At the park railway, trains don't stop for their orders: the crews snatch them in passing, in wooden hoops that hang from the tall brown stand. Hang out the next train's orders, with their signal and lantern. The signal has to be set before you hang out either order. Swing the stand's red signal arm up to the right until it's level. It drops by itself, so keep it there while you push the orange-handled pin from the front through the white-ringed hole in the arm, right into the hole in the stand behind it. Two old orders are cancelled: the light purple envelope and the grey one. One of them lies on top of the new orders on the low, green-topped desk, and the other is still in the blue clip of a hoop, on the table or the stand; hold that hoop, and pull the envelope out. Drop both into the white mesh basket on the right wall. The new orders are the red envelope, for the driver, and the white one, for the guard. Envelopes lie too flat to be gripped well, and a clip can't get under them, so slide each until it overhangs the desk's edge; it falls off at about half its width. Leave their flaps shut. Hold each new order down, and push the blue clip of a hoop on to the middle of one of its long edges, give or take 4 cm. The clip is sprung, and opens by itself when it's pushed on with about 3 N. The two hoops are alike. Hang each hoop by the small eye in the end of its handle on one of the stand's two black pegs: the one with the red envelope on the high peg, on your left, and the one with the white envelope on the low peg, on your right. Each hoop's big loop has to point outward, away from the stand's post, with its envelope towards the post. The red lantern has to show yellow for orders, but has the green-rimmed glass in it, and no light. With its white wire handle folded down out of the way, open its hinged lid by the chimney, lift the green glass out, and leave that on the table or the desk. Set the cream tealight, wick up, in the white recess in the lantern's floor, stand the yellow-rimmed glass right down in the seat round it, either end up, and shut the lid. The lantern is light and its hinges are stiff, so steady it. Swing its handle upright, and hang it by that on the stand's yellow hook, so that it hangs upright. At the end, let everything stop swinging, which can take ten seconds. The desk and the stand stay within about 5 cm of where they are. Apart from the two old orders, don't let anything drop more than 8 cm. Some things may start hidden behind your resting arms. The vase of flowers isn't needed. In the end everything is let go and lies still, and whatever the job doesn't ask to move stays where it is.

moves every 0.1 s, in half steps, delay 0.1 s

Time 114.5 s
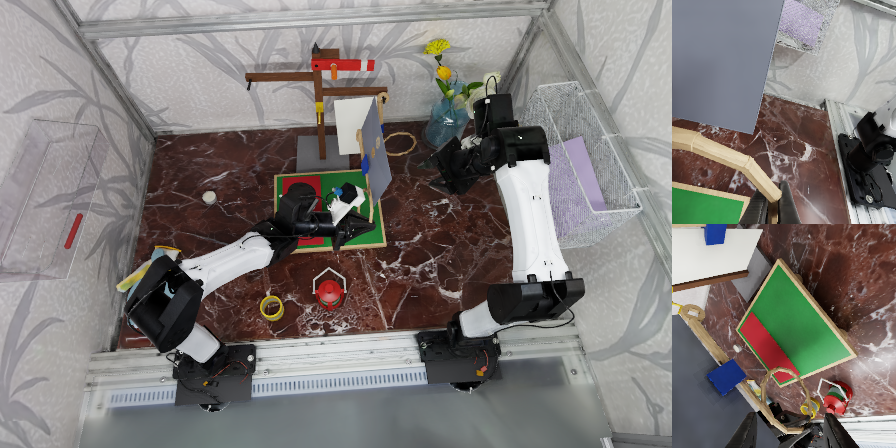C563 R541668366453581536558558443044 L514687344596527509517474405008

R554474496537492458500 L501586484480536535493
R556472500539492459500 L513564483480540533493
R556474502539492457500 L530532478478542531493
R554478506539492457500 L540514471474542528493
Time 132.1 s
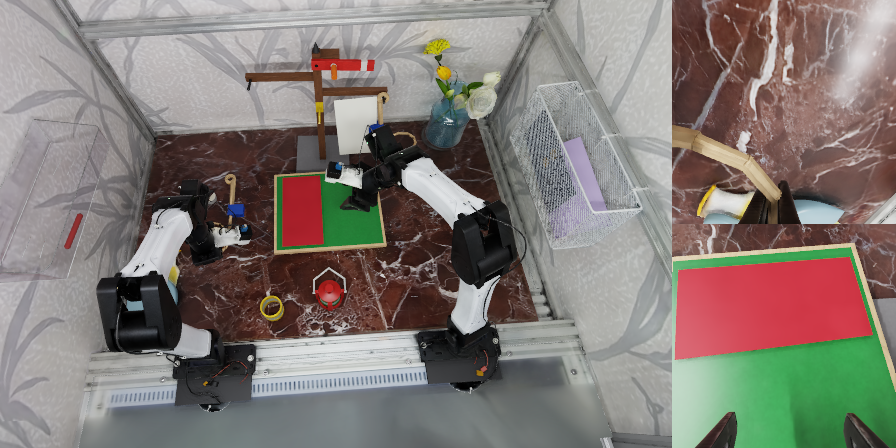C563 R496709376435575509507494600070 L415723339495600499535501407008

R455514487492482505500
R463514483490484505500
R469510484490486503500
R469506486492486503500
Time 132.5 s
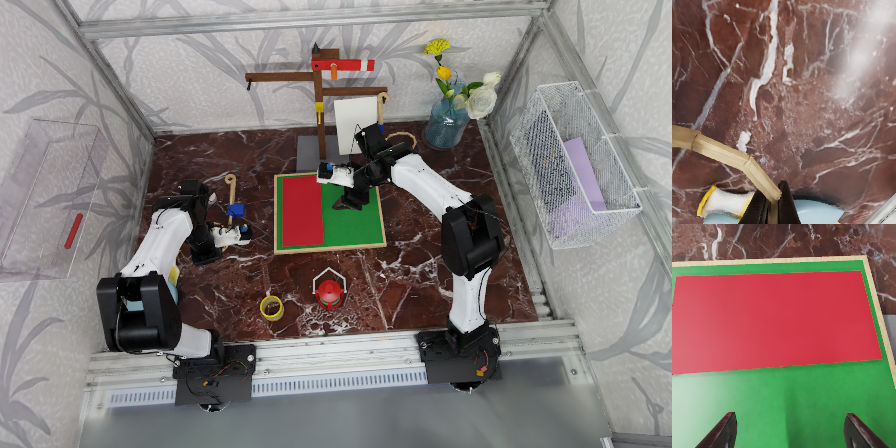C563 R492712377434575504501495600070 L415723339495600499535501407008

R469506484492486503500
R471508482492486505500
R473510482490488503500
R477506482492490503500
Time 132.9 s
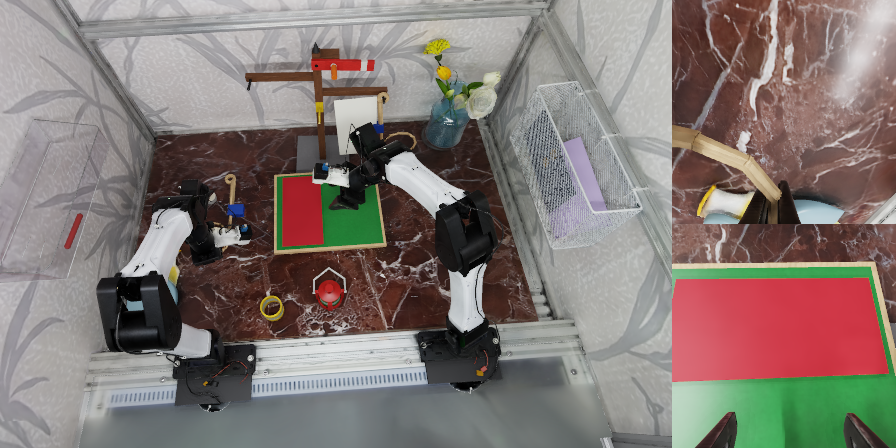C563 R489713377434575501497496600070 L415723339495600499535501407008

R479500485492490503500
R483498483492492505500
R485498483492492505500
R487500483492494503500
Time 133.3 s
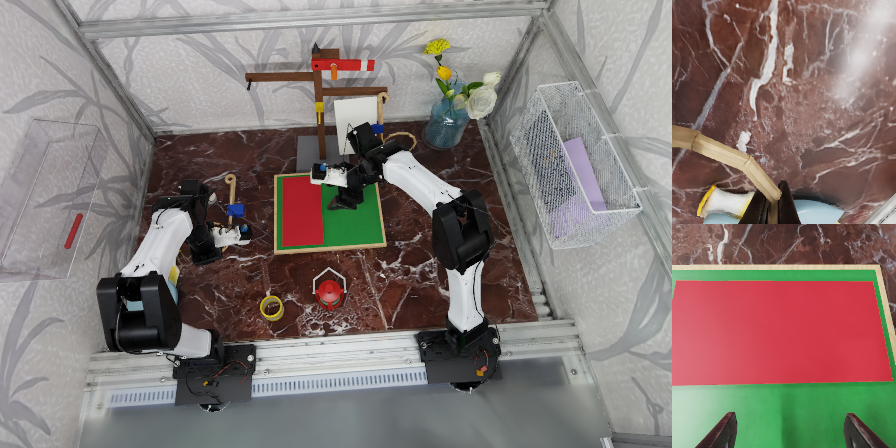C563 R488714377434575500496496600070 L415723339495600499535501407008

R487500483494494504500
R489500485494494504500
R493500489496496502500
R496500496
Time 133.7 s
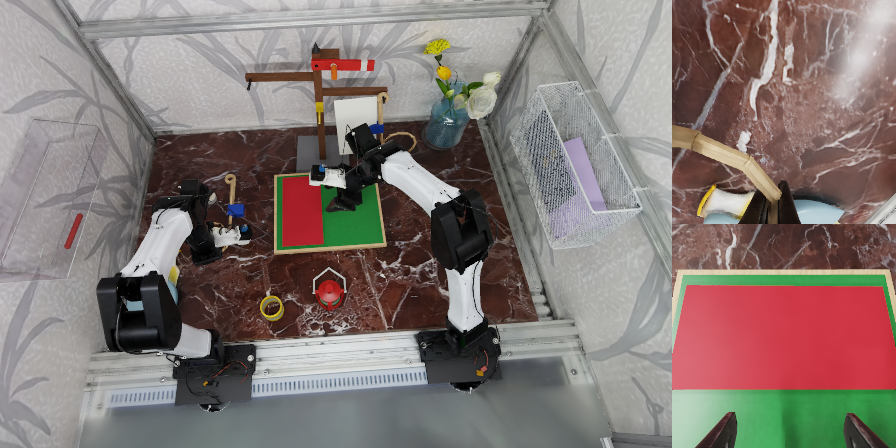C563 R487714375433574497494499600070 L415722339495600499535501407008

hold
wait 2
R498520502
R496540502
R496554504500500502500
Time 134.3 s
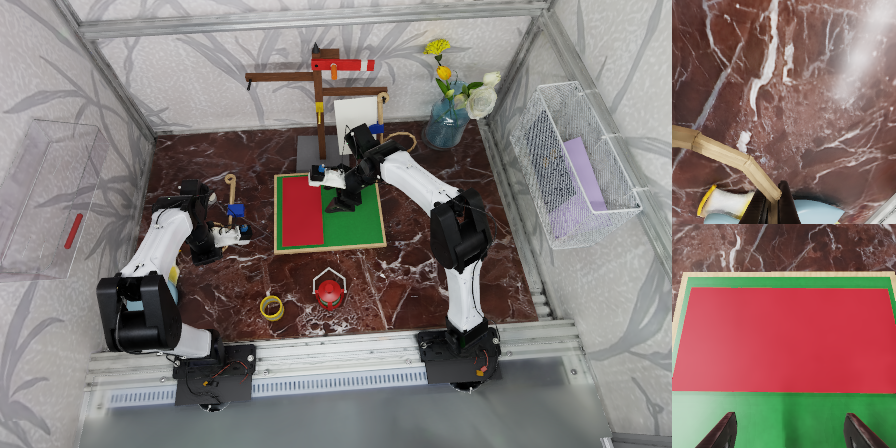C563 R486714375433574495493500600070 L415722339495600499535501407008

R496566502
R496556504
R496542506
R496530506
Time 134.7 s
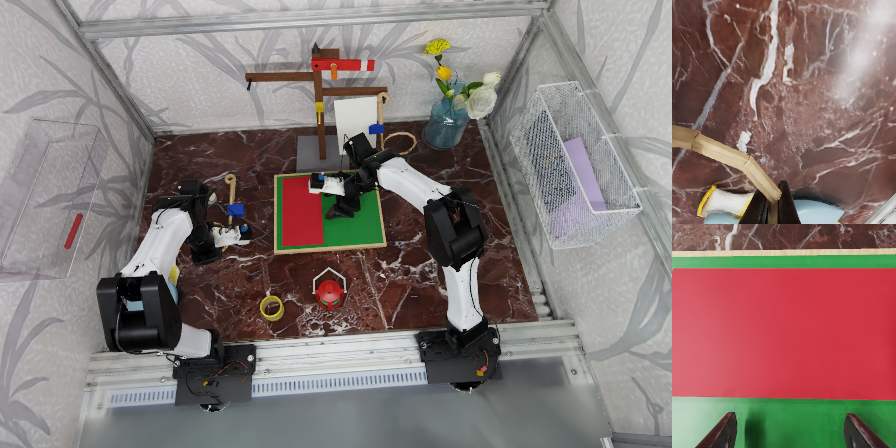C563 R486723374433574494493501600070 L415722339495600499535501407008

R498530504
R500526502
R502522500
R492530497
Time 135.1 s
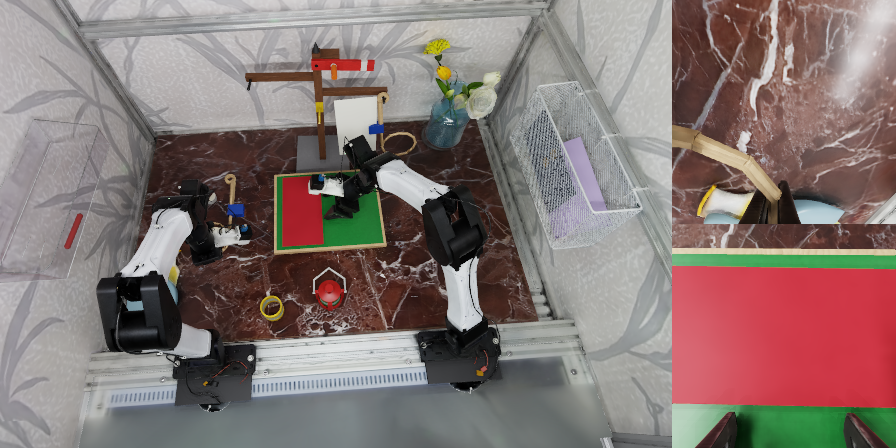C563 R485724375431572495492499600070 L415722339495600499535501407008

R484536497
R474536496
R470536494498502494500
R468536494497504492500
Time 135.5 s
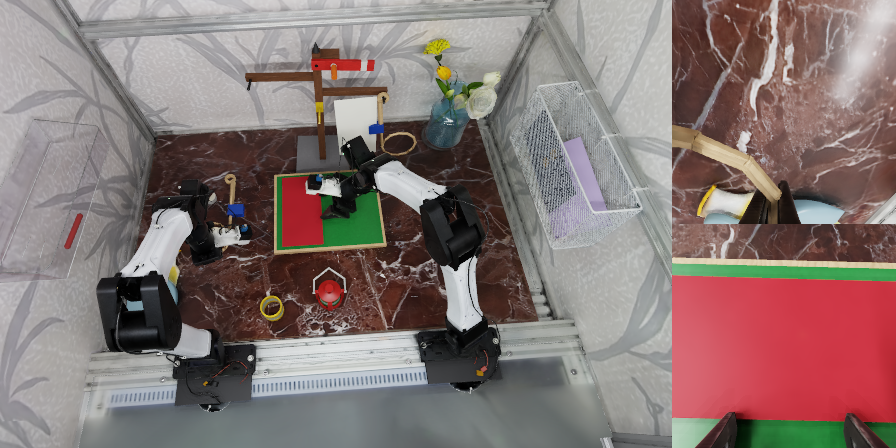C563 R482724375429570495491498600070 L415722339495600499535501407008

R470536494497504492500
R472536496497506490500
R474536498497506490500
R474536498497506490500
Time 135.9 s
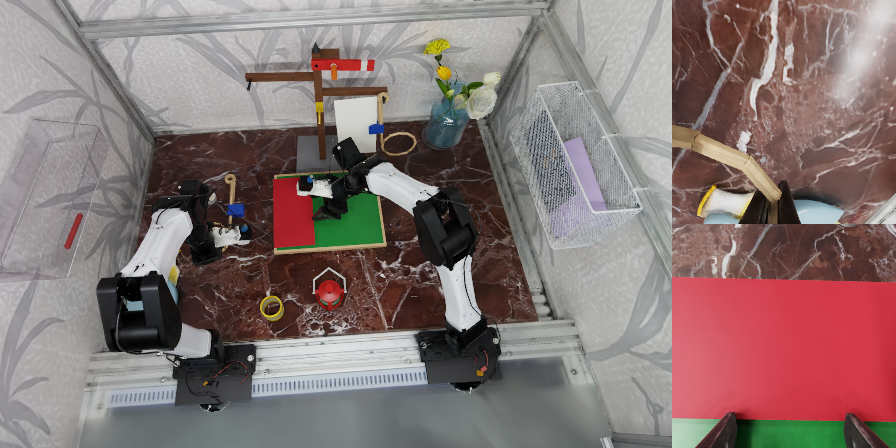C563 R476724374429570494490498599070 L415722339495600499535501407008

R474536498497506490500
R476536498497506490500
R474536500499508488500
R480532501499508488500
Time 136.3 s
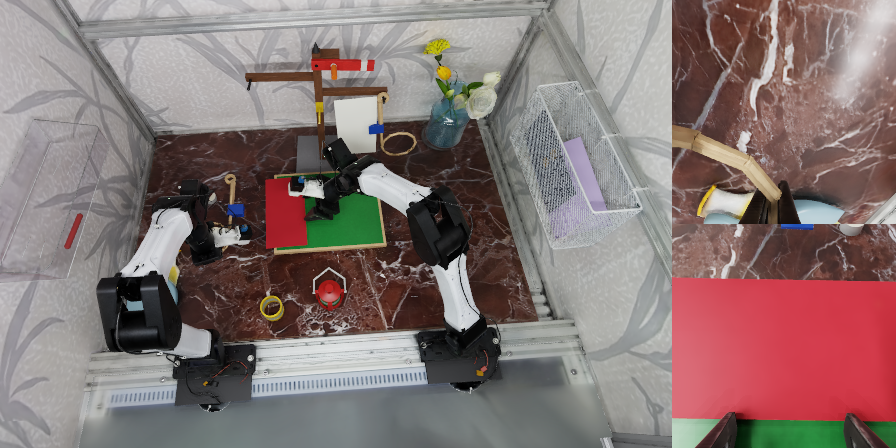C563 R470724374428569493490499599070 L415722339495600499535501407008

R486528501499508488500
R494524502499508490500
R500518502497506490500
R504516502497506490500
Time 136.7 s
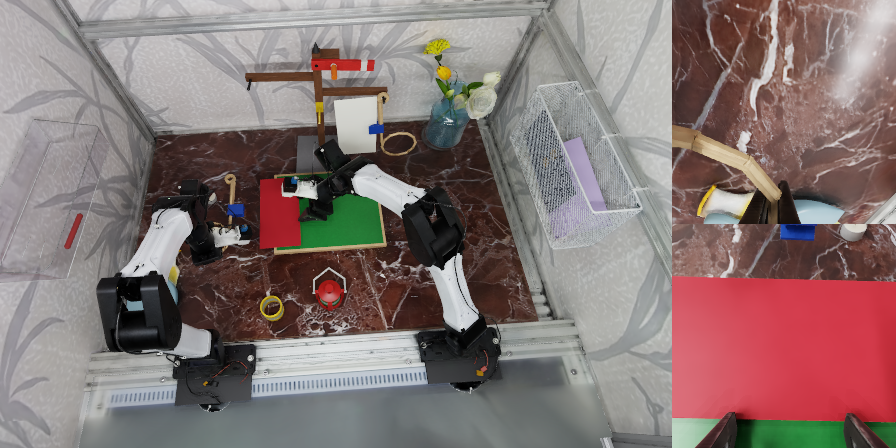C563 R467724373429570494490499599070 L415722339495600499535501407008

R506512502499506490500
R512502503499506492500
R516494503499506492500
R514476505500506494500
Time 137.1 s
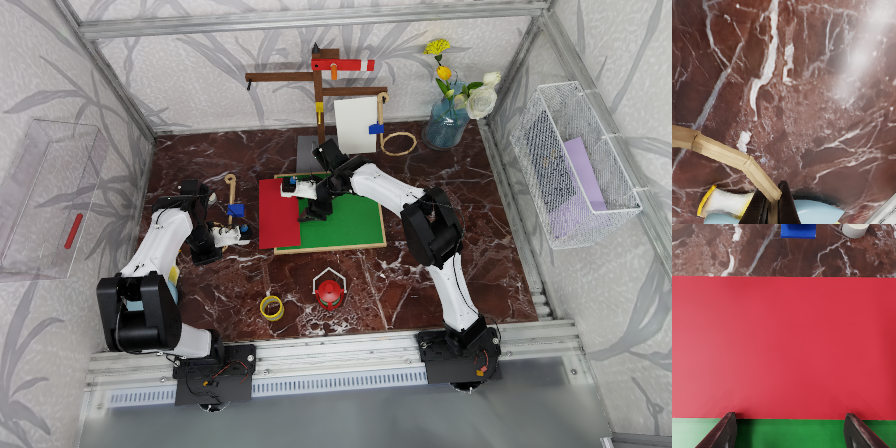C563 R467724373430571493490500600070 L415722339495600499535501407008

R512458507502506494500
R509446509504506496500
R511440509504506496500
R512456505502506496500
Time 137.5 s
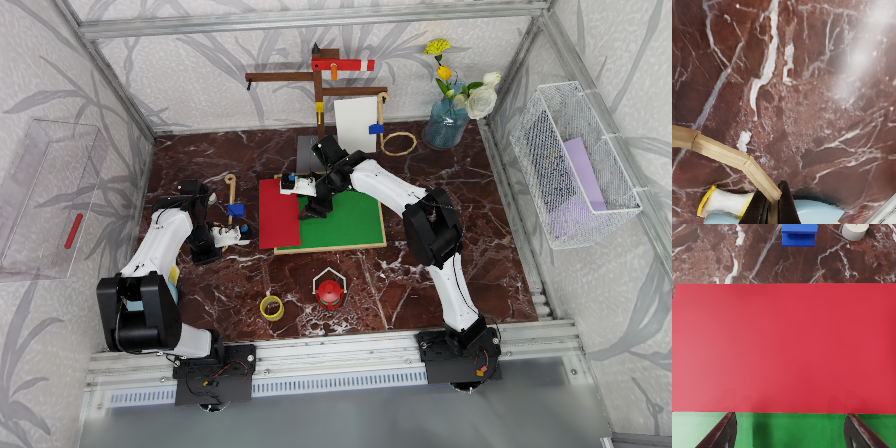C563 R467720373431572492490501600070 L415722339495600499535501407008

R512468505502506496500
R512478505504506498500
R512480507504506498500
R509480509506506498500
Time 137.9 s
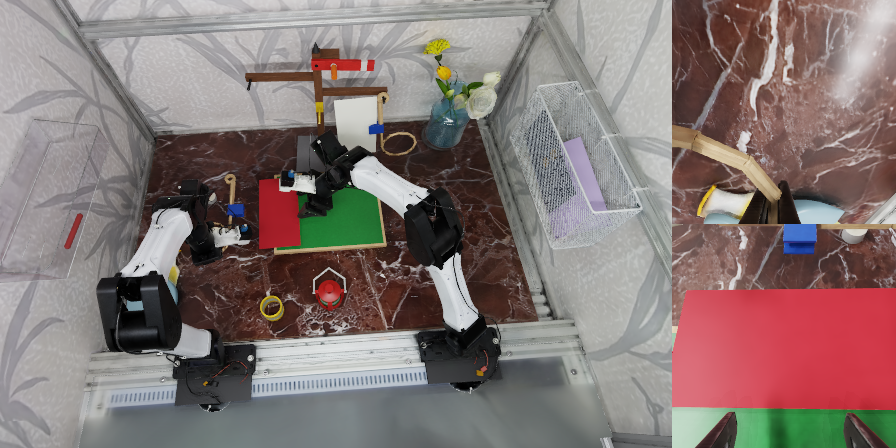C563 R468718373432573491490503599070 L415722339495600499535501407008

R509480509506506498500
R509478509506506500500
R508480507504504500500
R506486504
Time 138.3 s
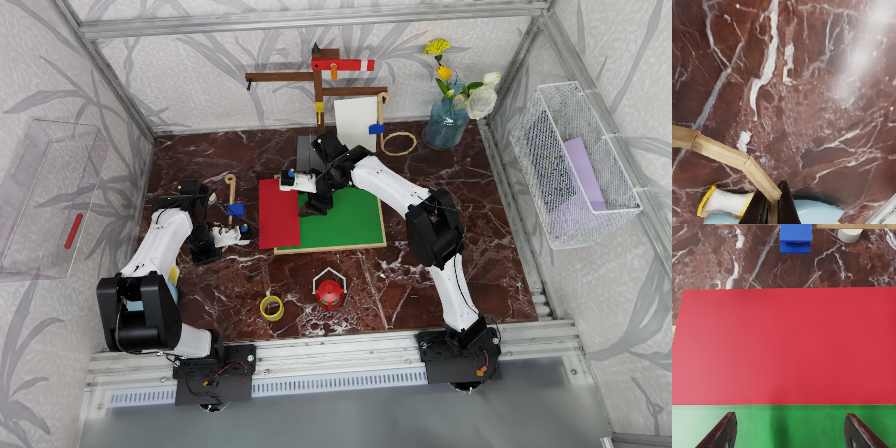C563 R468716373432573494492501600070 L415722339495600499535501407008

hold
R502508500
R502508500
R500506498
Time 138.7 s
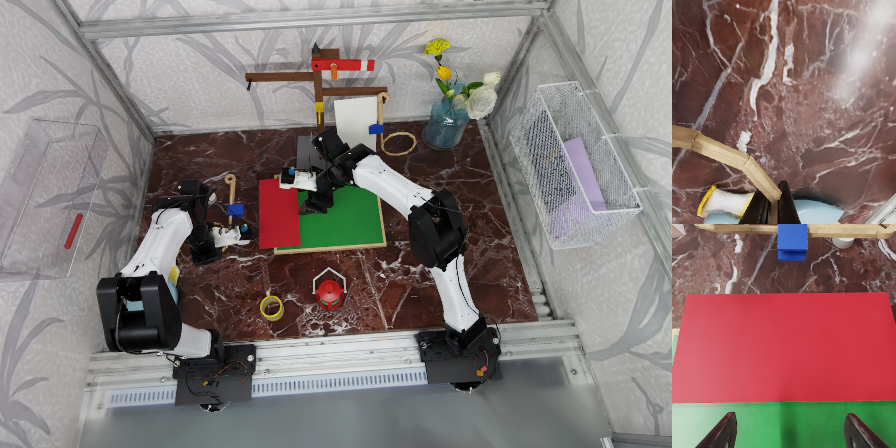C563 R468714373432573495492500600070 L415722339495600499535501407008

R500506498
R500506498
R500506500
R500506498
R500506500
R500506500
R472514498 L510510497502498498494
R446520496 L520520495
R450520501 L520522495
R442524498 L523520494
R446522500 L522514498
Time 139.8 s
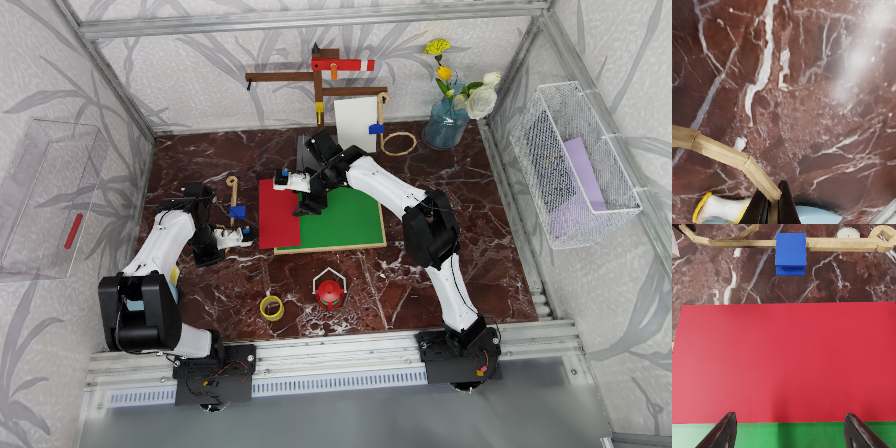C563 R464716373433574494492501600070 L416724338495600499536501407008

R445516508 L522514498504496498494
R453516507 L518512497
R466520506 L518508497
R475524508 L520504499
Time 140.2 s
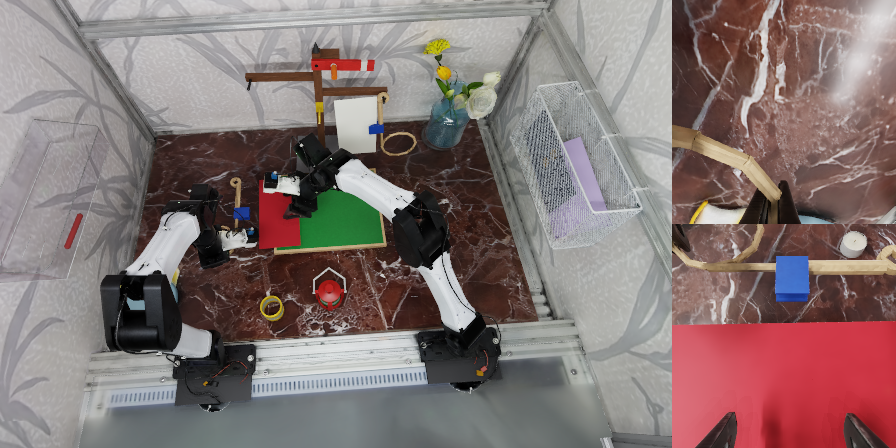C563 R458718372433574494492501600070 L418726338496600499536501407008

R479526511 L522504500
R481524509 L518504497
R483526507 L510504497
R486530505 L506504496
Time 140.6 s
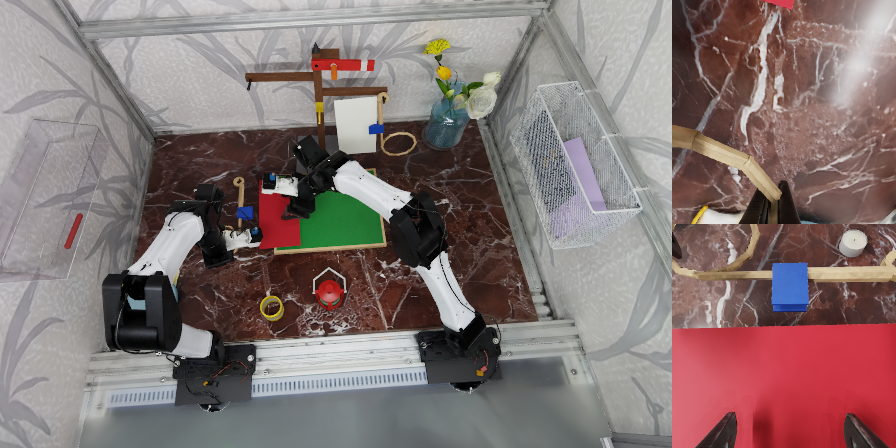C563 R456720373433574495493501600070 L421726338496600500536501407008

R486536503 L504504496
R488540501 L504504496
R488536501 L504504496
R488530499 L504502496
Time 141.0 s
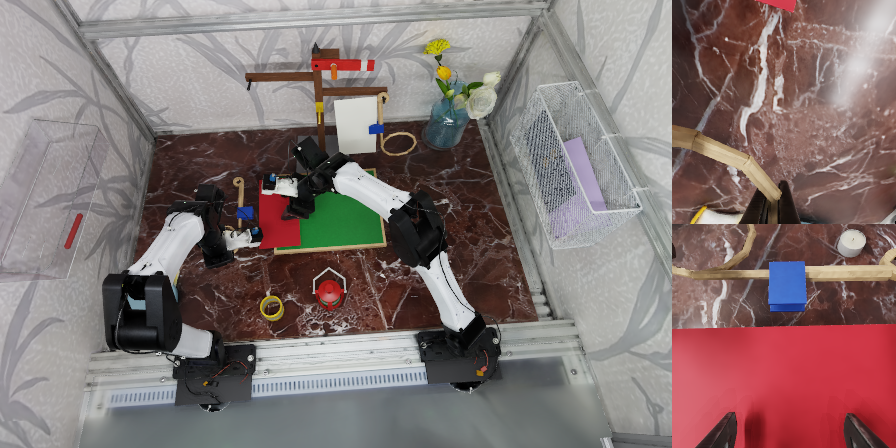C563 R456722373432573495493500600070 L421726338496600500537501407008

R488526501 L504498500
R490524499 L502498502
R490524499
R490524499
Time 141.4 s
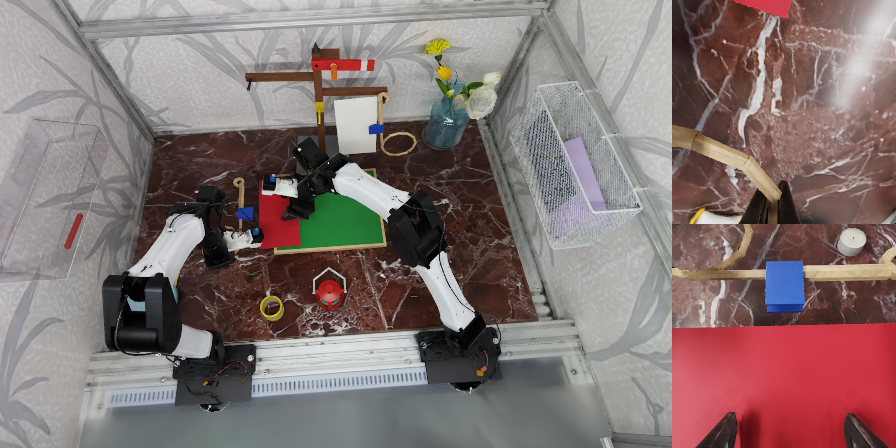C563 R456722373432573495493500600070 L422726338496600500537502407008

R492520499
R494514500
R498516498
R500514498
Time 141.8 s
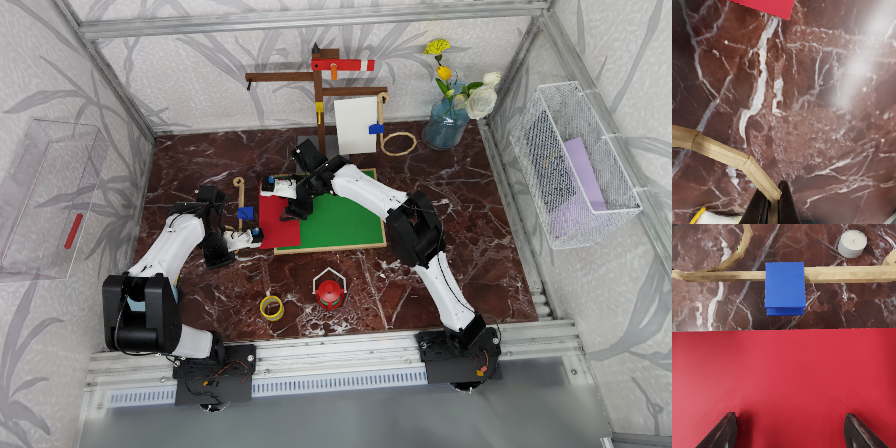C563 R455723373431573496493499600070 L422726338496600501537502407008

R500514498
R500514498
R502514498
R502514498
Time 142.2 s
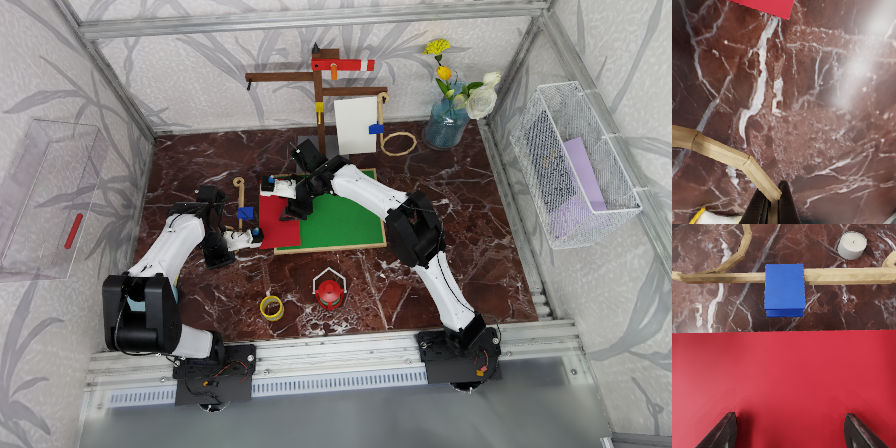C563 R454723373431572495493499600070 L422726338496600501537502407008

R502512498
R504512498
R504512496
R504512496
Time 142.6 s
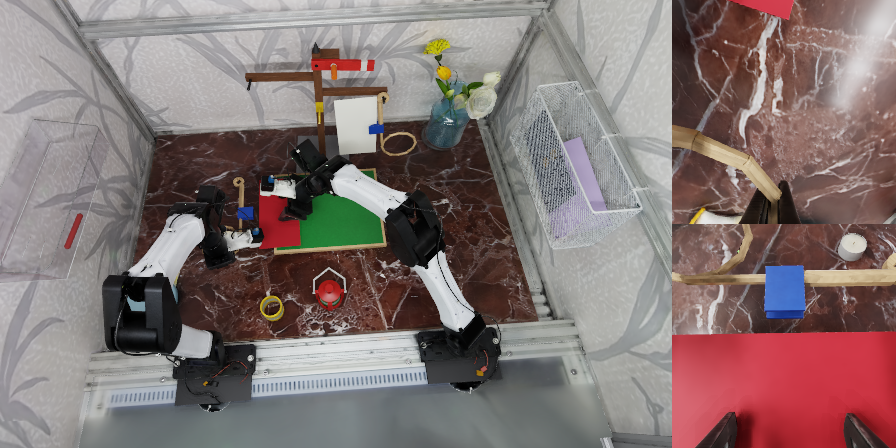C563 R454723373431572495493500600070 L422726338496600501537502407008

R504512496
R504510496
R504510496
R504510496
R504510496
R504512496 L508498501
R504510496 L516498501
R504510496 L522498502
R504510496 L524496504
R504510496 L524498504
R504510496 L526496506
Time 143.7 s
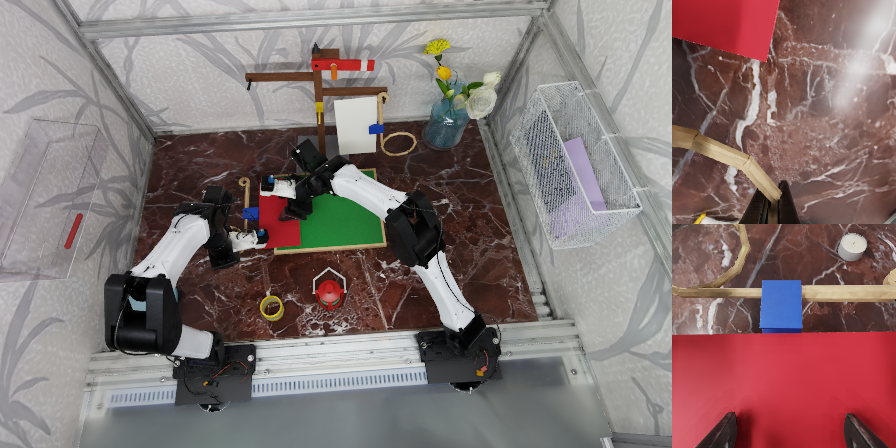C563 R454723373431572495493500600070 L425726338496600501536502407008

R504510496 L528496508
R504510496 L525498510
R504510496 L521496512
R504510496 L513498511
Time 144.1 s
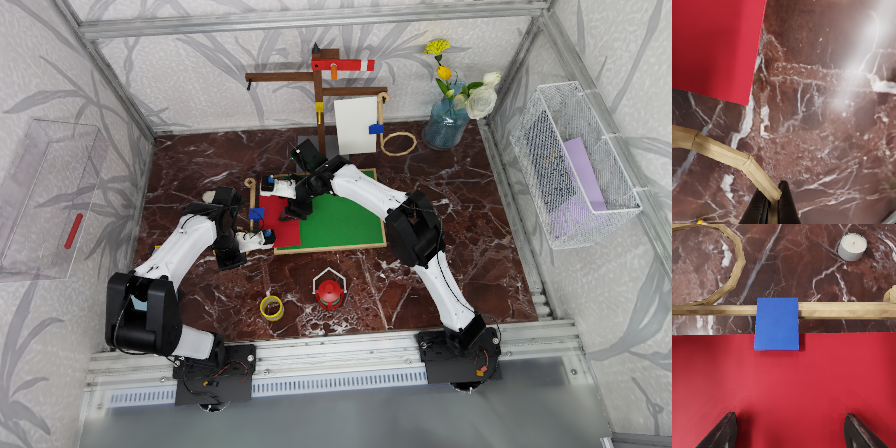C563 R454723373431572495493500600070 L429726337496600501536502407008

R504510496 L515498513
R504510496 L519498515
R504510496 L523498516
R504510496 L521496515
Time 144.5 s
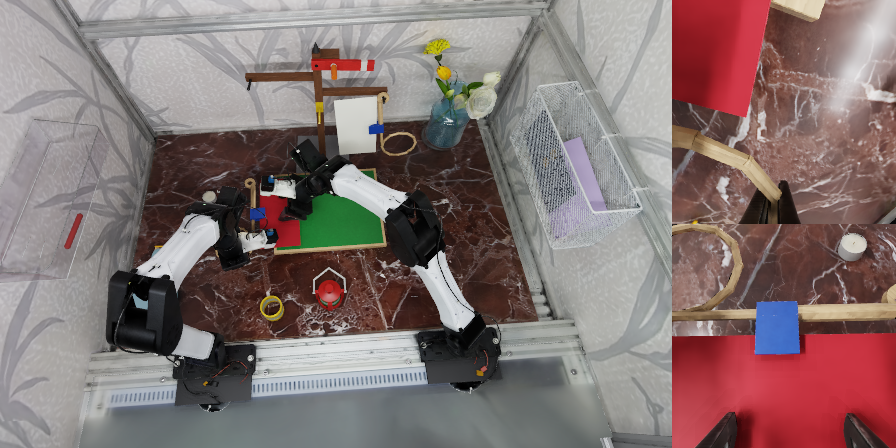C563 R454723373431572495493500600070 L431726337496600500539502408008

R504510496 L515498515
R504510496 L509498513
R504510496 L505500512
R504510496 L505500512
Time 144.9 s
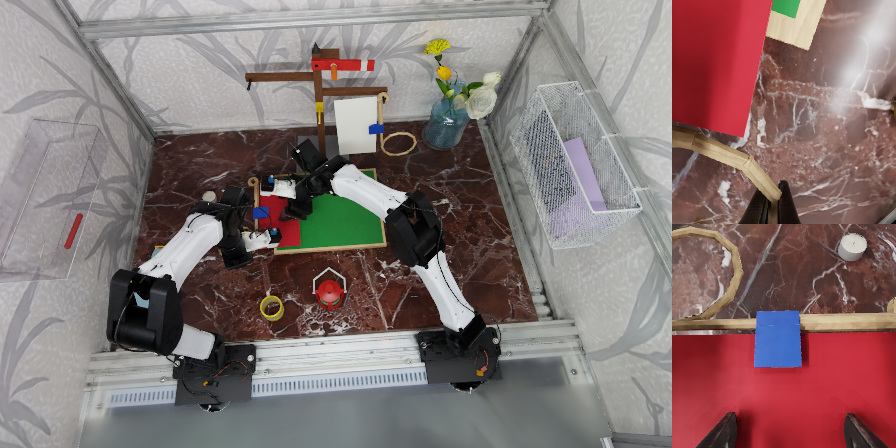C563 R454723373431572495493500600070 L433726338496600501538502408008

R504510496 L505500512
R504510496 L503500512
R504510496 L503500512
R504512496 L503498510
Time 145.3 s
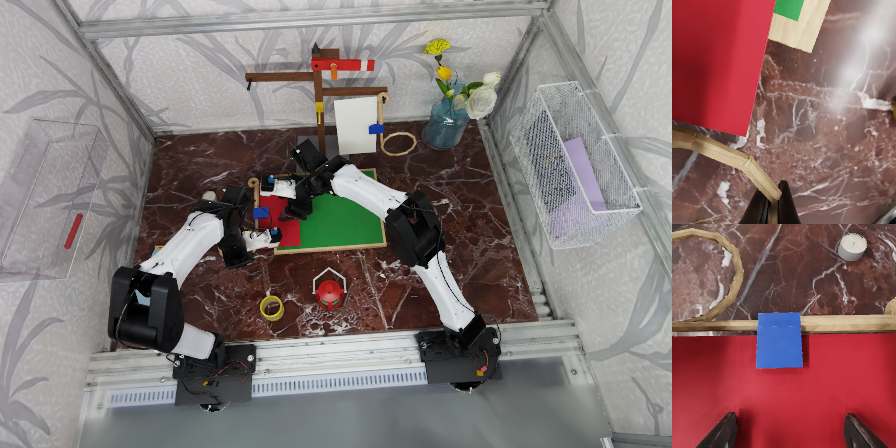C563 R454723373431572495493500600070 L433726338496600499538501408008

R504510496 L503498508
R504510496 L502498506
R504510496 L502500506
R504512496 L502500504
R504510496 L502500504
R504510496
R504510496
R504510496
R504510496
R504510496
R504510496
R504510496
R504510496
R504480496498502498500
R506450496498502500500
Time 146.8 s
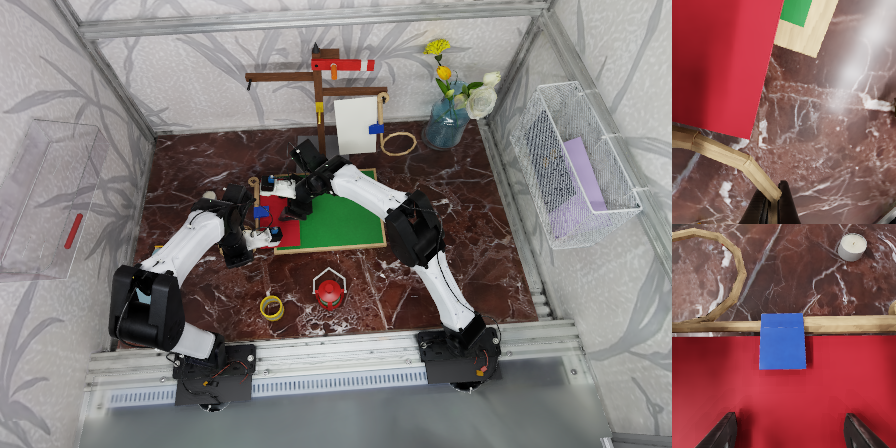C563 R454723373431572495493500600070 L433726339496600499538501408008

R506438494
R506410496497500510500
R502382496499500520500 L496500494
R500368500500500526500 L495500492
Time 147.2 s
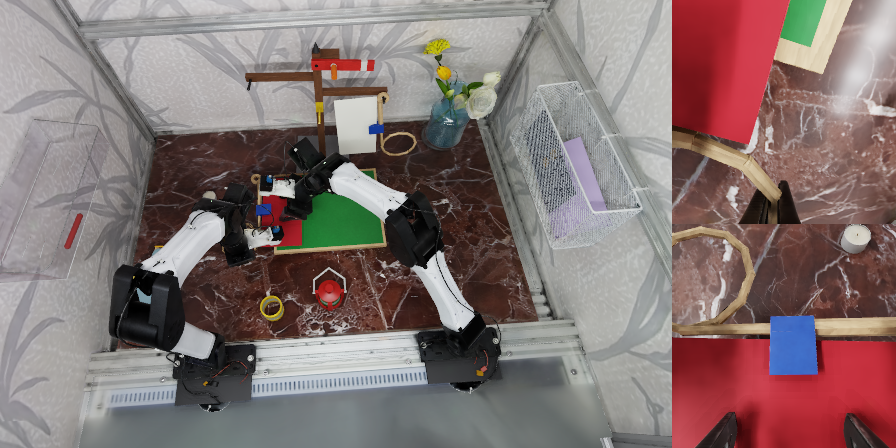C563 R455722373434575495493501600070 L434726340497600502536504407008

R496344504506504532460 L493500487494498500494
R496348506508504533460 L493502487494498500494
R496354506510502531469 L495500488494498500494
R495332508514506535489 L495500490
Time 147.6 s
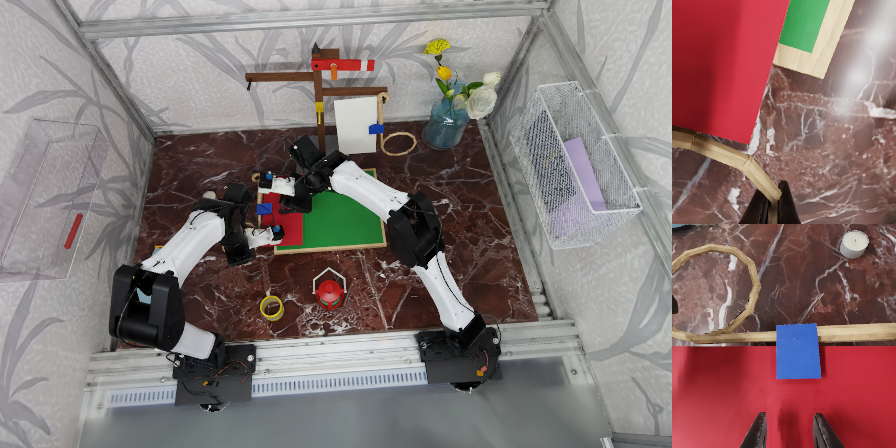C563 R455719372433574494495504600029 L434726340497600502536503407008

R495344510514504533494 L495500492
R497350510514504533500 L496500496
R497364510514502529500
R493358514522512528500 L482480499
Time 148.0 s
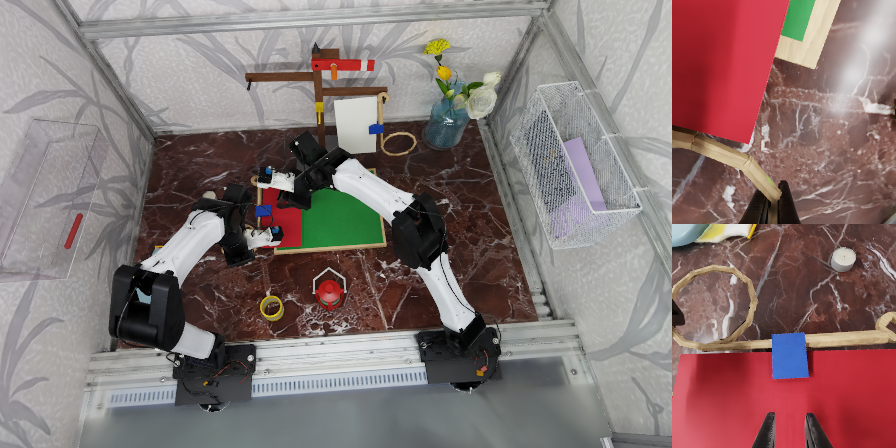C563 R454714372430572496498503600021 L434726339497600500536501407008

R491348517530524526500 L464460497
R491350515530522526500 L468462498
R491356511526514528500 L482472495
R491356519530520526500 L492474505510506503494
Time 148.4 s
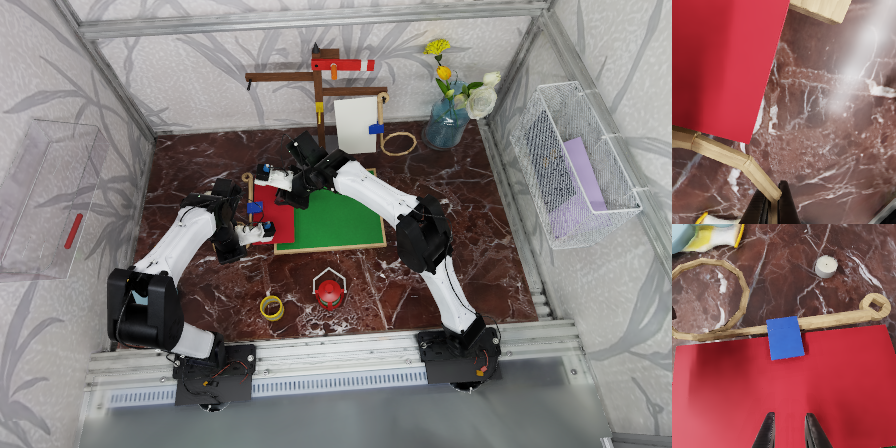C563 R453709373430571505505497600021 L429722340497600500539501408008

R494358526534530524500 L489470519520506503494
R492348524539536523500 L495470546536506505494
R491348519534528524500 L495476544534504504494
R497356520528518528500 L495486536526504506494
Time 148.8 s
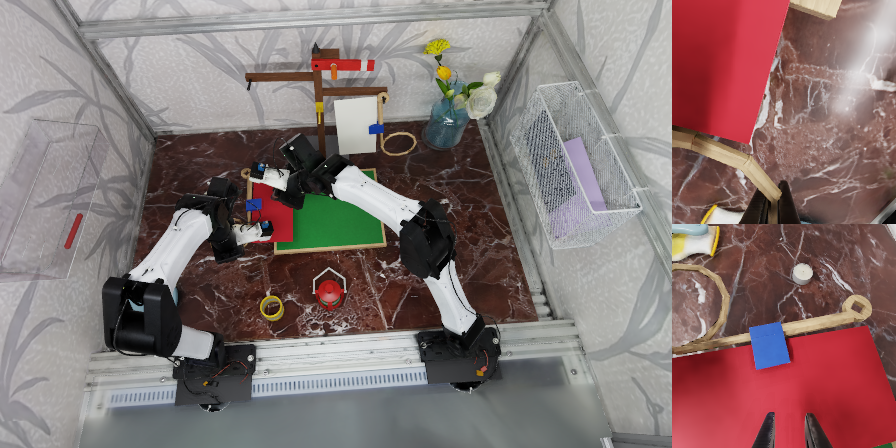C563 R451705374432571520516488598021 L429719341497600506537506407008

R502356526530524526500 L499494546532504506494
R500348528534532524500 L502494560541504509494
R500352522532526526500 L500494554538504507494
R499354512526516528500 L501490542530502506494
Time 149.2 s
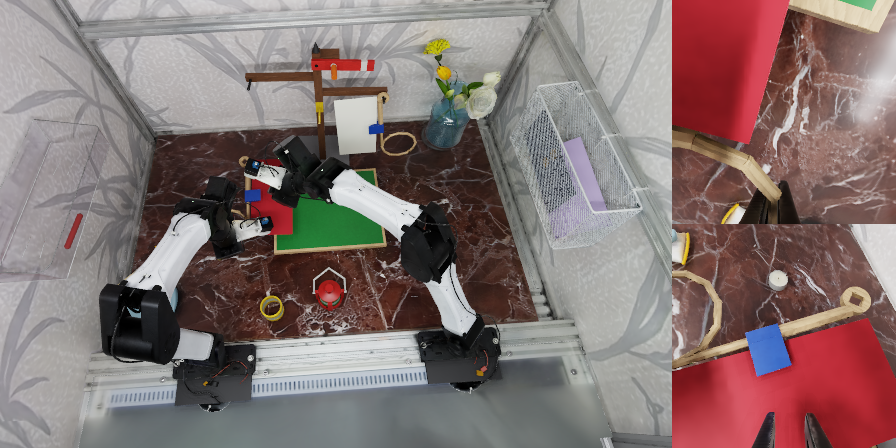C563 R450702376436569533526479594021 L428719346496598517536518408008

R501342518530522530500 L502488552536504506494
R507350521528520528500 L501492542530502506494
R503352514526514530500 L502492532526502504494
R501354510522506532500 L500488526520502503494
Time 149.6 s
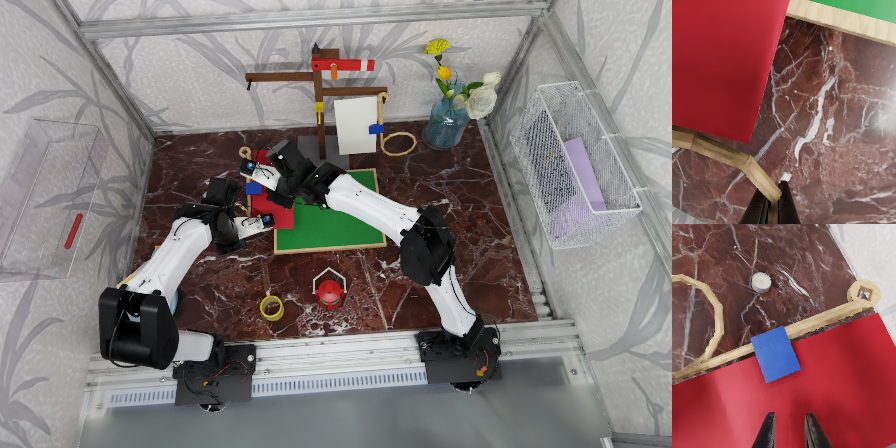C563 R449700377440568542533472590021 L429718350495596527535527410008

R505356510520504531500 L501490520516502503494
R505358510518504531500 L501492516514502503494
R501342512526514532500 L503490536528502506494
R501350512526514530500 L504490534526502504494
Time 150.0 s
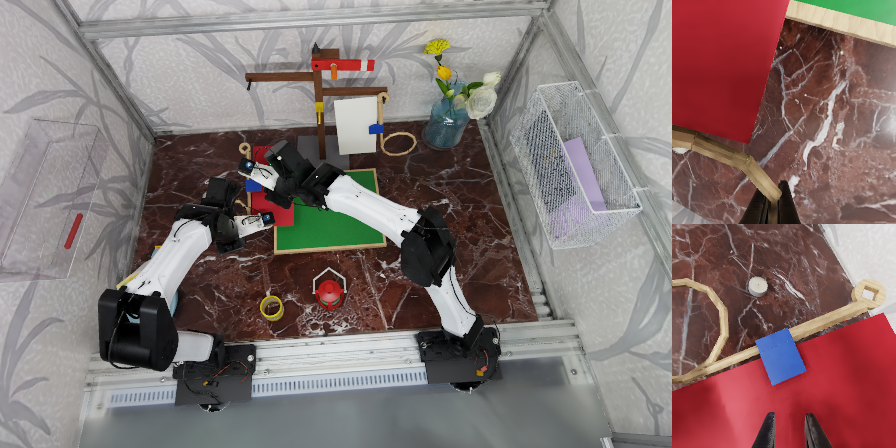C563 R449697378440566545535471589021 L429718352494595532534532411008

R497358514530522524500 L506488553536502505494
R495380510529530516500 L505486569546502505494
R493392512531536512500 L508484581554504506494
R499418510523530510500 L510478591560504506494
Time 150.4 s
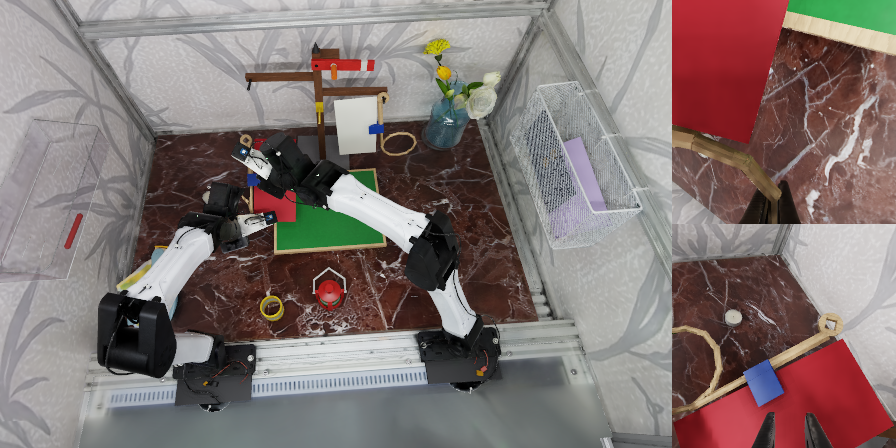C563 R447681380440553560547463580021 L430719357493589545531545416008

R507460513514520505500 L511468601564504504494
R513492517504512500500 L511464605568504505494
R509496515502508500500 L511462607568504505494
R507496513 L513464605568504505494
